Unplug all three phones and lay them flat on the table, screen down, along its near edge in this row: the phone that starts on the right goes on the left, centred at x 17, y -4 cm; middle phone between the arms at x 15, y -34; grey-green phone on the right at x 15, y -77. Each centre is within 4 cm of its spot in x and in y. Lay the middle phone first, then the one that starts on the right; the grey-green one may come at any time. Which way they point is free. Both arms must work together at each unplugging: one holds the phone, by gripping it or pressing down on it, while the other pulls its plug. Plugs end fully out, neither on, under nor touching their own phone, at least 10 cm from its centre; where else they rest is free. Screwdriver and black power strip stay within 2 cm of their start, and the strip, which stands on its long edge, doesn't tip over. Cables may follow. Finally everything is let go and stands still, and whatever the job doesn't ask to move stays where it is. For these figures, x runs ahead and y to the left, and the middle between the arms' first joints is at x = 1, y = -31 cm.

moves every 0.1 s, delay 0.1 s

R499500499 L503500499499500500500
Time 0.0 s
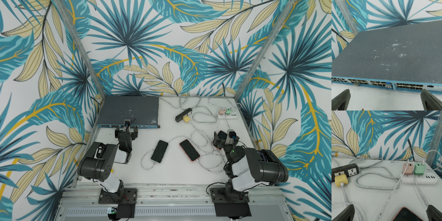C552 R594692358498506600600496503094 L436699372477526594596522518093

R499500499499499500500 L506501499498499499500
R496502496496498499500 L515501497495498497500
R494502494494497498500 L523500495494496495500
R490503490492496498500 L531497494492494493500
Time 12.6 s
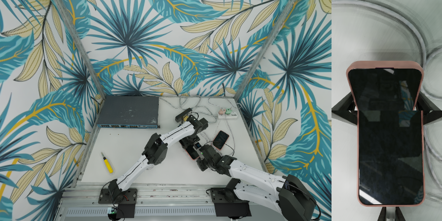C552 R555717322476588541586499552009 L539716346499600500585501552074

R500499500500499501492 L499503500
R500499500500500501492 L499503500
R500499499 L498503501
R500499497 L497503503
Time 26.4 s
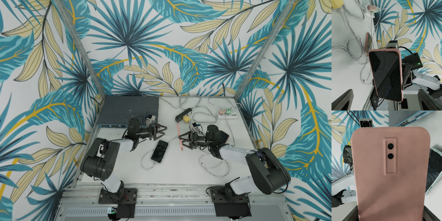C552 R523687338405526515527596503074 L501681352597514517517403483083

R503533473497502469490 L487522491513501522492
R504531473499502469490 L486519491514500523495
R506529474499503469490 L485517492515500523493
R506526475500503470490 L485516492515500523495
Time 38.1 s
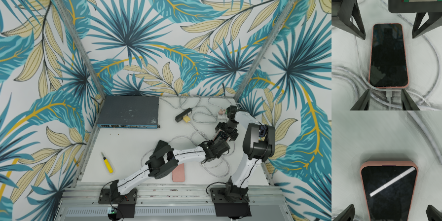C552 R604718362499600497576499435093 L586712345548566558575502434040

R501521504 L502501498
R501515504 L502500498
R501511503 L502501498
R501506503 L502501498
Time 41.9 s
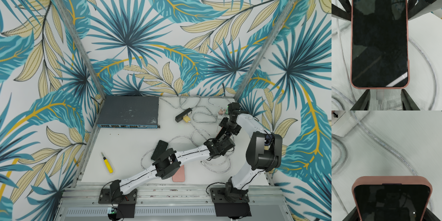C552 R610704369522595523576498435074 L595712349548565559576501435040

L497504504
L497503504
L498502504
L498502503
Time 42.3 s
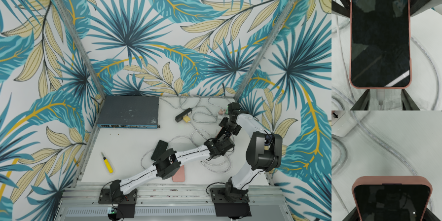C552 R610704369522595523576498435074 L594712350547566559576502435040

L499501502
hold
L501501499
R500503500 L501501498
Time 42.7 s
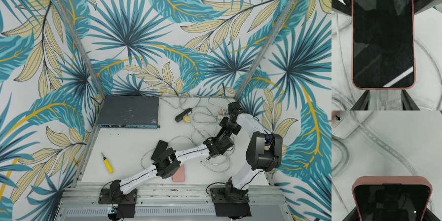C552 R610703370522595524576499435074 L594713351548566558576503435040

R499503499
R499503499
R500503499
R500503499
R500503499
R499502499
hold
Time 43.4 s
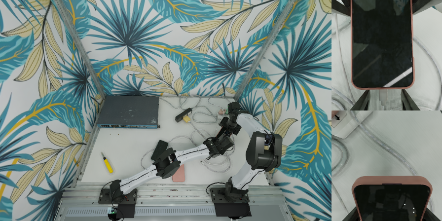C552 R610704370522595524576499435074 L594713351548566558576502435040

hold
hold
L499501501500500500475
L498501502500500500475
L498501501500500500472
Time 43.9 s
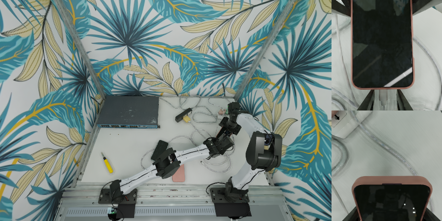C552 R610704370522595524576499435074 L594713351548566558576503435016

L499500500500500500484
L500497500500501499491
L500497499500501499492
L500497499500501499492
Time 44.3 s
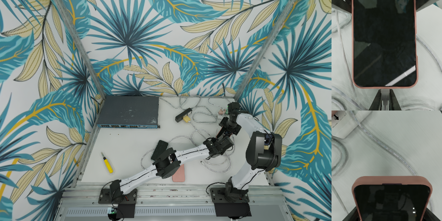C552 R611704370523595523576498435074 L594714351548566558576503435009

R500499500 L498497498
R500498501 L497497497
R504496506 L495498495
R508494511 L494499493
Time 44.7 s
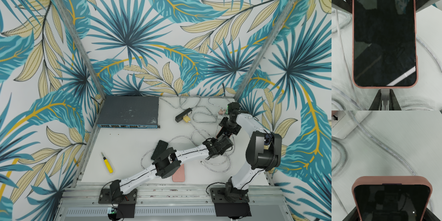C552 R610705370522595523576498435074 L593714351548565559576503435009

R513489517 L491500490
R517484522 L489501488
R519483520504499497490 L491502487
R524481523506499495490 L491506484498501503492
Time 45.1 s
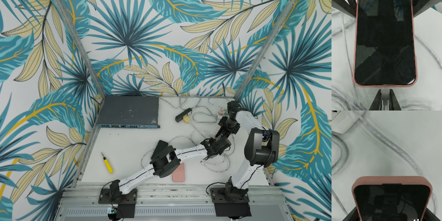C552 R609705371516597517577499436074 L591713351550562560576500435009

R528480527508500494490 L490509482498501505492
R530479529508500493490 L488512480497501506492
R531479529510500492490 L489513480497501507492
R533477531512500491490 L488516479496501508492
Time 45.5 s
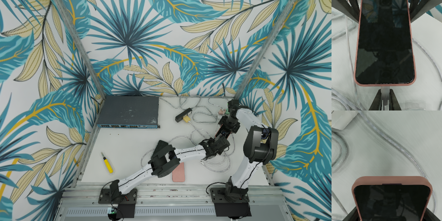C552 R608705371512598512577498436074 L591711351553559561576498435009

R535476533513501490490 L488517479496501509492
R536475536514500489490 L486519478495501510492
R538475539515500489490 L486520478495501511492
R537475538516501488490 L485522478495500512492
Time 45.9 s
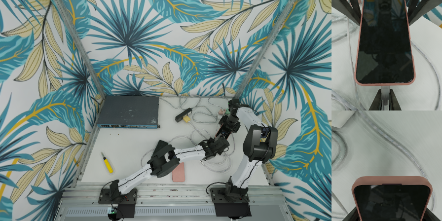C552 R609705371510599509577498437074 L591710351554557561576497435009

R539474539516501488490 L485523477495501512492
R540474540517501487490 L484524476495501512492
R540474540517501487490 L484525476494501513492
R540474540518501487490 L485525476494501513492
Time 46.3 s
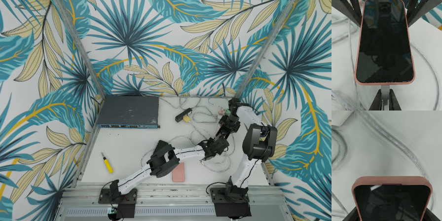C552 R608705371509599507577498437074 L591709351555556562576496435009

R540474540519501486490 L485526476494501514492
R540474540519501486490 L485526476494501514492
R540474540519501486490 L485526476494501514492
R540474540519501486490 L485526476494501514492
R540474540519501486490 L485526476494501514492
R540474540519501486490 L485526476494501514492
R541473542519501486490 L484527475494501514492
R543473543519501486490 L483527474494501514492
R544472544519501486490 L482528473494501514492
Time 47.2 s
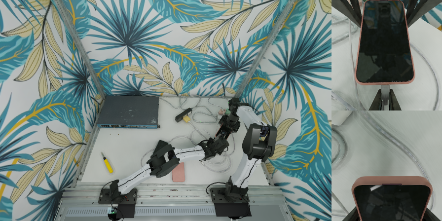C552 R608705372509599507578497437074 L591709351555556562576496435009

R545472545519501486490 L481529472494501514492
R536477534514501489490 L486519477496500509492
R519491516505500493490 L494497490
R509500507500499496490 L499486498501497497492
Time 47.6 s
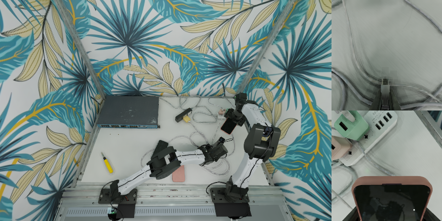C552 R619697383518595524576502435074 L585721343547568556574504433009

R508501504500499496490 L500485499501497497492
R508499504500499496490 L500485500501497497492
R507497503500499496490 L501485499501498497492
R507497503501499496490 L500485500501498498492
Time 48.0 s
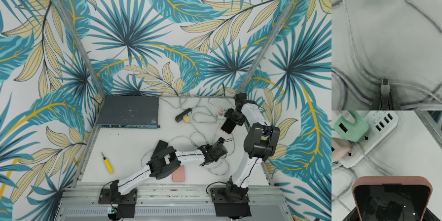C552 R620698383519595523576501435074 L585721343547568556574503433009

R506498503501500497490 L501485500501498498492
R505499502 L500486500501498498492
R503499502 L501486500501498498492
R502500502 L502487500501499498492
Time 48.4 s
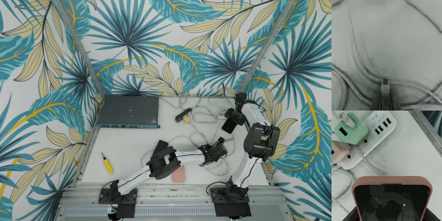C552 R621698383521595523576499435074 L585720342547568557575503434009

R501500502 L502491501
L502494502
L502497502
L502497501
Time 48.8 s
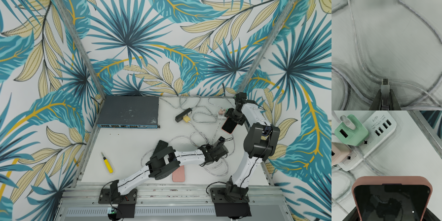C552 R621698384521595524576499435074 L585718342547567557576503435009

L502497501
L502497501
L502497501
L501498501
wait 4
L500501501
hold
L500502500
L500502501501500499520
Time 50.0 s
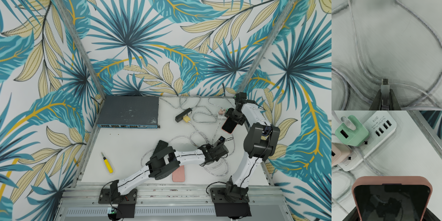C552 R621698384521595524576499435074 L585717342547567557576503435009

L500502501501500500520
L500502500500500500516
L499503500
L499503500
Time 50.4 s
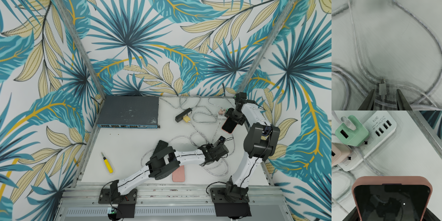C552 R621698384521595524576499435074 L586717342548566558576502435028

L499503500
R497499499500499501490 L498500500499500500500
R494497498500498503490 L497497500499500499500
R483493495501496507490 L493487500496500496500
R473489492502495511490 L491476500494500493500
R462484488503493516490 L486466499490501488500
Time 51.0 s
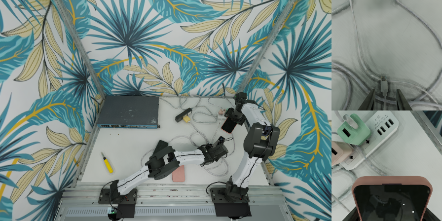C552 R619698384517595525577502436074 L584715341548567557576501435028

R453478483504491519490 L483462500488501485505
R455478482504491517490 L485471500489501486505
R452480480504491518490 L482480499488501485510
R450483480503491520490 L478490496486502485508
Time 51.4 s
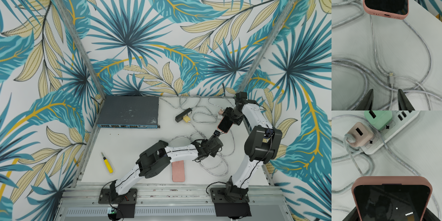C552 R609693382502595530580517442074 L577703344556564552576486437035

R454488480502492519490 L477497495486502487505
R451487481503491520490 L478492497486502484510
R449486480504491521490 L477487498486503482510
R453486482504492519490 L479488496488503483505
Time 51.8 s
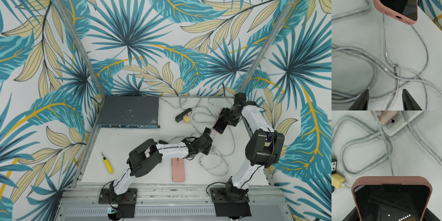C552 R597691378485594531580530449074 L565703343562564544574470440048

R451485483505491521490 L479486497488503482510
R449484485506491522490 L478485496487503481510
R453487486506492521490 L481489495488504484505
R450486485506491522490 L478487496487504483509
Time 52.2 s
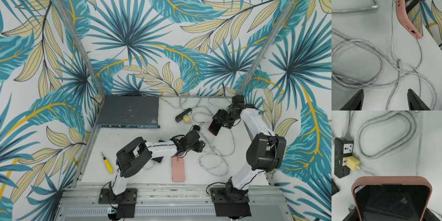C552 R586689374468589532578544455074 L555700344570560539570454446058

R448485485507491523490 L477486496487504482509
R453486486506491521490 L479490493488504484505
R450485486507491522490 L478488494488504483508
R448485486507490524490 L478487494487505482508
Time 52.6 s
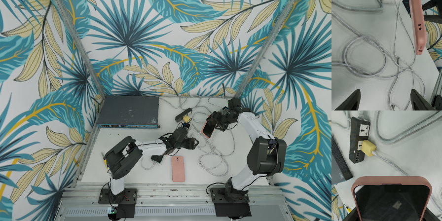C552 R574689371452581533572558462074 L545697345577553534563439452069

R454486486507491522490 L480489493488506484505
R452485485507490523490 L478487494488505483507
R450483486508490524490 L478486492487506482507
R454483486507491522490 L481488491488506484500
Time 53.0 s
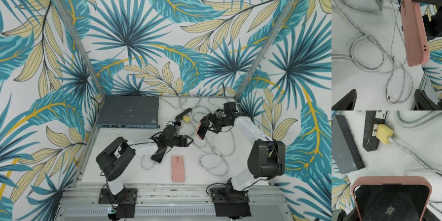C552 R562689368437571532564570468074 L535695346584545529554425460079

R451482485507490524490 L479487493488506484506
R451481485508490525490 L478486492488506483506
R456481486508490523490 L480489491489506485500
R454479485508489524490 L479488491488506484505
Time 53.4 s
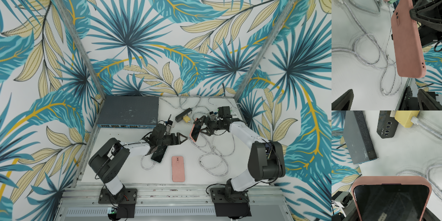C552 R550690364425559529553581474074 L526692347590536526543415470085

R452477486509489526490 L479486490488507482505
R457478485509490523490 L481488490489506484500
R456478483509489524490 L480486491489506484500
R455476484509488525490 L479484491488507483500
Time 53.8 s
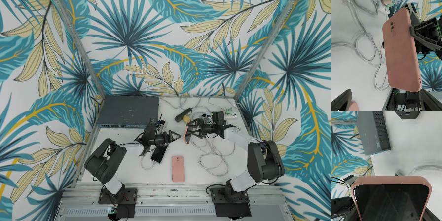C552 R538690362414544527540590480074 L519690347594526523531407480089

R460478486509489523490 L482485491490507484500
R461481485508488522490 L482487491490507485500
R465482485508489520490 L486489489491507486500
R467482485508490519490 L487492490491507488500
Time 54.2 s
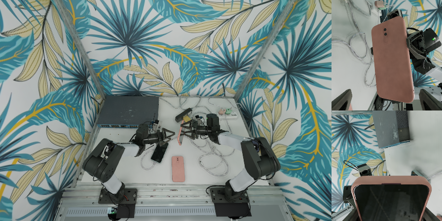C552 R526688360406527522524596487074 L512685347597514521517402488089

R474483484507491516490 L489497491492506491500
R479483485507492515490 L492500492493506492500
R483484486507493513490 L493503492493506494500
R485486486506493511490 L493505493493506495500
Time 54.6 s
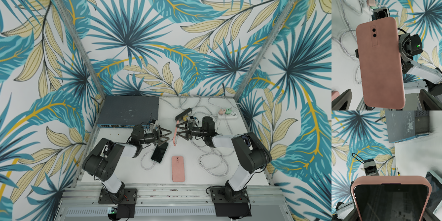C552 R519687359403515519513599490074 L508682347598506519508401493089

R487489485506493509490 L494505493493505496500
R489490485505493508490 L495506493494505496500
R491492485505494507490 L496508493494505497500
R491493485504494507490 L496508493494505497500
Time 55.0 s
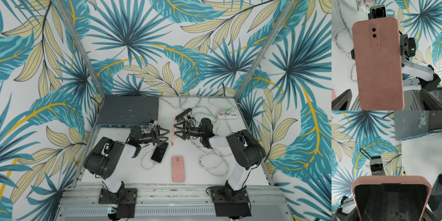C552 R515685358402508517507599493074 L506681347598502518503400496089

R491493485504494507490 L495508494494504498500
R494494486504495505490 L497508494495504498500
R496494487504496504490 L498509494496504499500
R498493488504496503490 L500510494496504500500
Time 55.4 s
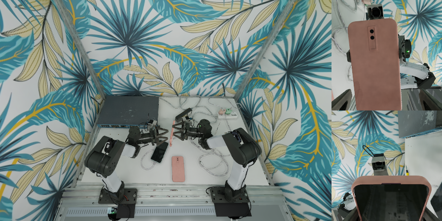C552 R513685357401504515503600494074 L505680346598500518500400497089

R499495488503496502490 L500511494496504501500
R499497488503496502490 L500512495496504501500
R499497488503496502490 L499512495496504501500
R499497490502497502490 L499510496496503501500
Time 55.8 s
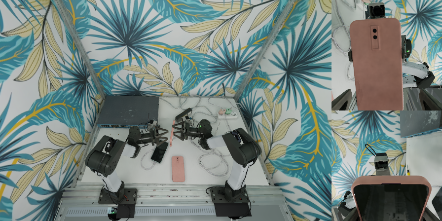C552 R513684356401503514502600495074 L505681346599500516500400499089

R499498493 L499506497
R500498497 L500502498
hold
hold
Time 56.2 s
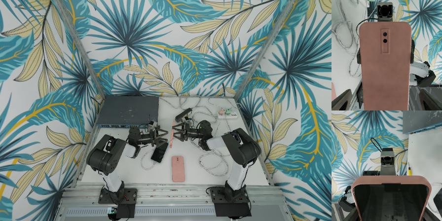C552 R512683354401501512501600497074 L505683345599501514500400501089

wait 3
L504500500
L507500500
L516500500500501500500
L524499500501502499500
L524498502
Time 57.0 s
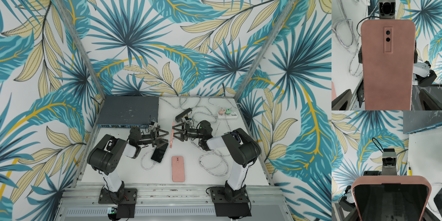C552 R513683354401501512501600497074 L508684343599501512501400502089

L520494505
L511493506502498499500
L507493506502498499500
L504494506502498499471
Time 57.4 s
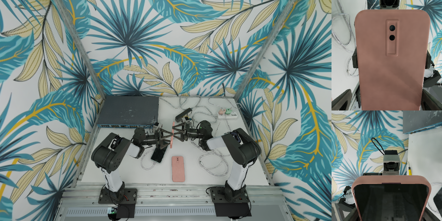C552 R513684354401501512501600497074 L512684343599501510501400502089

L504494506502498499471
L504497505500498500483
R500498500 L504498505500498500486
R500497500 L503498505500498500486
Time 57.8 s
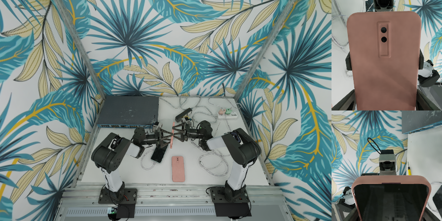C552 R513684354401502512501600495074 L512683344599500510500400501074

R499498500 L503498504500498500486
R499498500501500500520 L503498504
R499498499502500500520 L502498503
R498498499501499500515 L501498502
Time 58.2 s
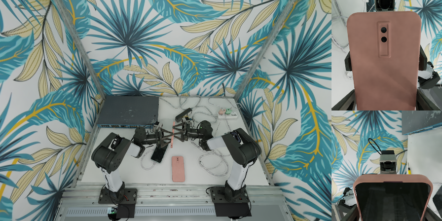C552 R513684354401502512501600496093 L513684345599502513501400503074

L499495500503501499490
L498493499504501498490
L498494498504502498490
R504500500 L495494498504502498490
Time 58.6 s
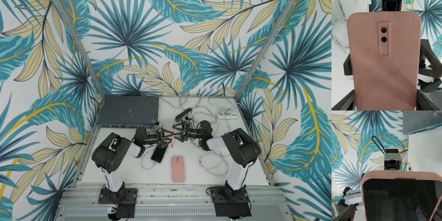C552 R513683354401501512501600497093 L513684345599502513501400503074

R507501499 L493495499503502499490
R521501496 L481497500
R534504494500500498500 L470498500
R536509487501501492500 L464504493502501507490
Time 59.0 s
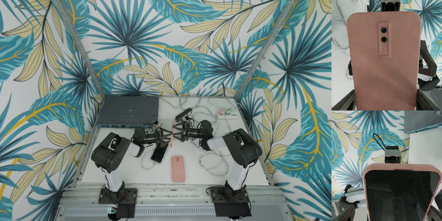C552 R516682354401501512500600498093 L509684347599501514501400502074

R530513479503501486500 L464509483502502514490
R515519474503501480492 L469512472502503520490
R506527471501501477492 L471520468501504523490
R501539473498502474492 L471532467497504526490
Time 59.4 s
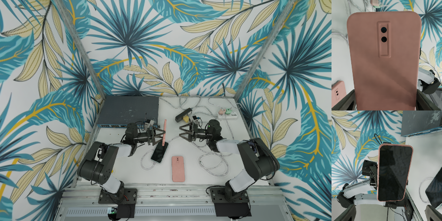C552 R523678348402510515512599510086 L498682345597514519515401495074

R500546474497504472500 L470537467495503528490
R502546476497505471493 L469536467495502529490
R504541477499506471495 L468532465496502529490
R505537479501506471493 L467530465497502528490
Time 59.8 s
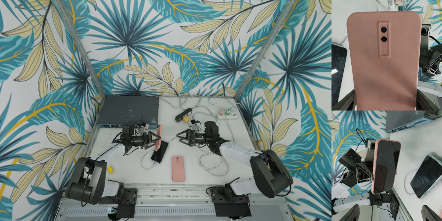C552 R521684340407532517534593512078 L489690340590540519541409497074

R505535480502507471495 L466528465497502528490
R506533482502507471493 L466525466497501527490
R507530484503507471495 L467523467498501527490
R508527485504508472493 L467521468498501527490
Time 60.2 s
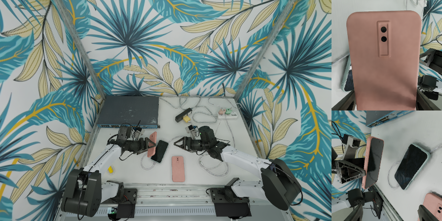C552 R519690332417552521556581516069 L480697332575562521564424497074

R509526485505508472500 L466521469498501527490
R510526485505508472493 L465522469497500527490
R510525487505509471495 L464523468497500527490
R511523488506509471494 L464525467496499527490
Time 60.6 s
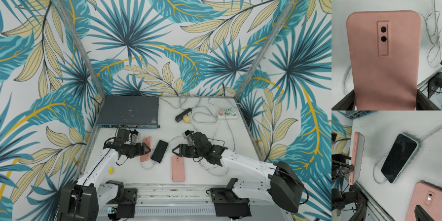C552 R517694324432568526573565521061 L470701328556579525582443496074

R512523488506510472500 L464527464495499527490
R514526489505511471493 L464529463495499528490
R515528489505512470495 L463528464495499528490
R516527489506512470493 L462527466495498528490
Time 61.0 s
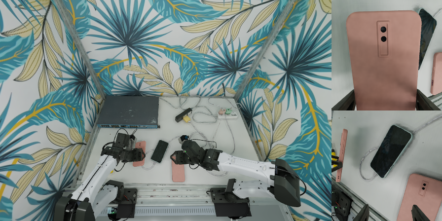C552 R516697318449579533586546524053 L461707321534590527594466496074

R516524489507511471495 L461526467495498528490
R518520496505511477500 L470520473495498521490
R519518498505510479500 L473521476495497518490
R519516498505510480500 L476522478495497516490
